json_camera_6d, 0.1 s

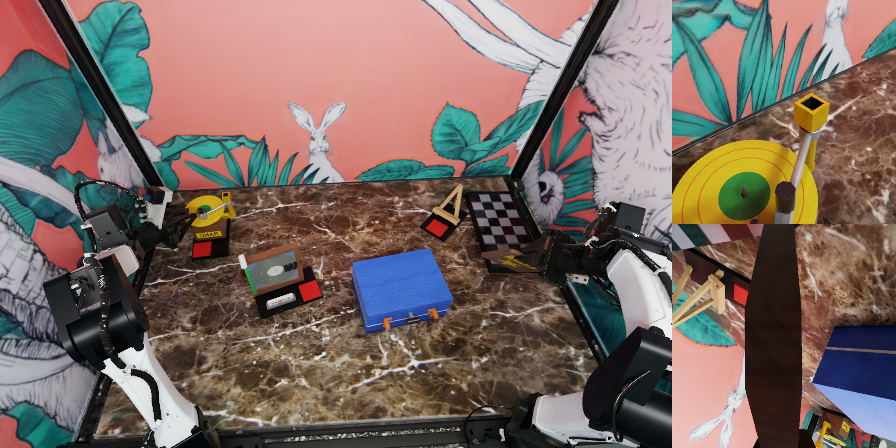R 403 69 765, -40 4 92, -38 90 -20, 8. L -374 -24 895, 55 -46 70, 82 44 -36, 28. Camera 827, -1 -63 -78
{"right": {"position": [0.403, 0.069, 0.765], "rotation": [0.836, 0.428, 0.344, -0.381, 0.903, -0.199], "gripper": 0.008}, "left": {"position": [-0.374, -0.024, 0.895], "rotation": [0.136, -0.771, -0.622, 0.825, 0.436, -0.360], "gripper": 0.028}}

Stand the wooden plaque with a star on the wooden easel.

{"right": {"position": [0.389, 0.049, 0.737], "rotation": [0.744, 0.570, 0.349, -0.473, 0.817, -0.328], "gripper": 0.000}, "left": {"position": [-0.374, -0.024, 0.895], "rotation": [0.136, -0.771, -0.622, 0.824, 0.436, -0.361], "gripper": 0.028}}
